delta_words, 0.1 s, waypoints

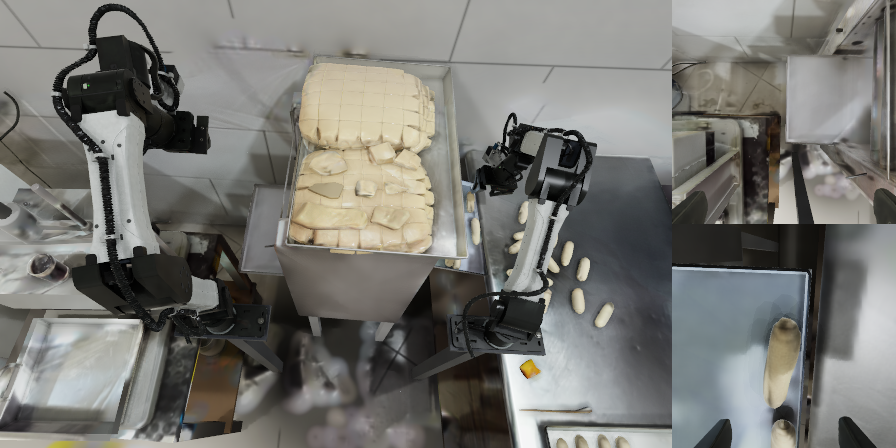R 458 967 617, -21 98 4, 98 21 -2, 59. L -297 560 471, 0 89 45, 100 2 -4, 94. Camera 1047, 0 89 46, 100 0 0

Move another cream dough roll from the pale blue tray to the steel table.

R left 17 down 6 near 3 tipnear 1 cw 1 tipleft 3 open 1 L right 0
